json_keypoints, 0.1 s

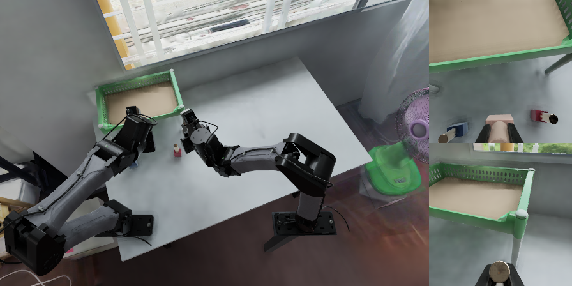R 307 93 164, 81 51 -29, 53 -85 -1, 14. L 263 233 171, 68 4 -74, 10 -99 4, 17. Camera -175 -8 937, 47 0 -88, -2 -100 -1
{"right": {"points": [210.1, 31.7, 199.1, 298.2, 107.2, 163.9, 316.4, 77.9, 163.5]}, "left": {"points": [181.4, 228.8, 259.1, 264.4, 215.0, 171.6, 260.7, 251.8, 170.0]}}

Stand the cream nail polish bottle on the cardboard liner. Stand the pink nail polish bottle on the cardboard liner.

{"right": {"points": [220.1, 48.9, 254.0, 311.0, 116.4, 213.0, 321.5, 99.4, 213.2]}, "left": {"points": [194.0, 236.3, 314.7, 271.5, 233.5, 222.6, 269.6, 253.4, 222.5]}}
